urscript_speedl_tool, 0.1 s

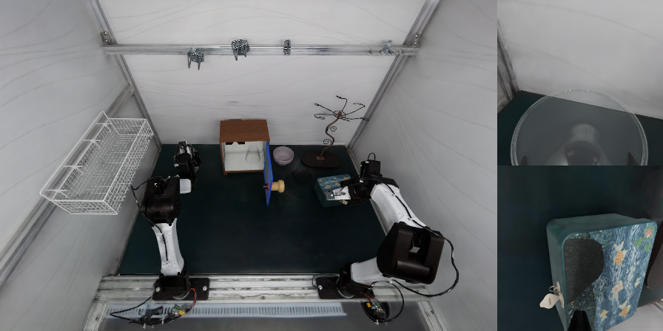R 418 755 470, -8 90 43, -16 -44 89, 0. L -306 752 712, -25 17 95, 97 0 26, 71. Camera 883, 1 77 64, 100 -1 0

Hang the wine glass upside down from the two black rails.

speedl(in_tool([0.000, 0.000, 0.000, 0.00, 0.00, 0.00]), a=5) # right
rq_move(255) # right
speedl(in_tool([0.024, 0.002, -0.021, 0.05, -0.04, -0.03]), a=5) # left
rq_move(79) # left
